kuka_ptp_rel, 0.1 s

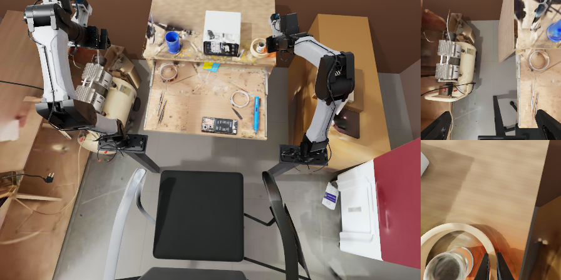R joints 18 115 84 -19 -2 -2, 504 -233 109, 61 23 -76, 34 -94 -1, 10. L joints 13 77 97 -84 5 11, 277 445 313, 45 1 -89, 0 -100 -1, 95. Camera -267 4 985, 30 1 -95, 7 -100 1

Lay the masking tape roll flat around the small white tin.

R: PTP_REL {A1 0.04, A2 -0.10, A3 -0.21, A4 0.21, A5 0.13, A6 0.14}
R: GRIP(0.0)
L: GRIP(90.8)
